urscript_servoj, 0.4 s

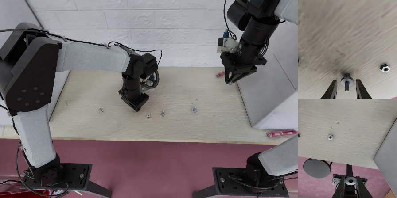R joints 13 92 90 -89 0 0, 263 -249 193, -1 -1 -100, 23 -97 1, 19. L joints -42 113 78 -56 0 0, 259 72 25, -2 1 -100, -67 -74 0, 31. Camera -83 -5 556, 59 3 -81, 3 -100 -2
servoj([0.2267, 1.5994, 1.5687, -1.5580, 0.0034, -0.0060]) # right
rq_move(204) # right
servoj([-0.7411, 1.9729, 1.3545, -0.9743, -0.0008, -0.0085]) # left
rq_move(168) # left

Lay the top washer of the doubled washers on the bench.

rq_move(216) # right
servoj([-0.7426, 1.9644, 1.3563, -0.9766, -0.0006, -0.0100]) # left
rq_move(217) # left
